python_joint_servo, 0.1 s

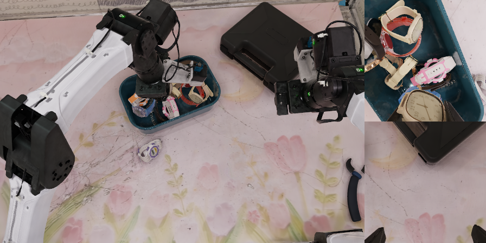R joints 2 80 63 -48 0 0, 328 -291 153, 41 2 -91, 4 -100 0, 88. L joints -35 132 126 -73 6 61, 393 12 119, 7 -19 -98, -99 11 -10, 37. Camera -20 -24 813, 42 -1 -91, -6 -100 -2
right.servo_j([0.039, 1.397, 1.097, -0.839, -0.004, -0.003])
right.gripper.move(0.088)
left.servo_j([-0.608, 2.309, 2.198, -1.280, 0.099, 1.073])
left.gripper.move(0.037)

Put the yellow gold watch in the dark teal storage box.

right.gripper.move(0.089)
left.servo_j([-0.604, 2.384, 2.203, -1.259, 0.100, 1.052])
left.gripper.move(0.034)
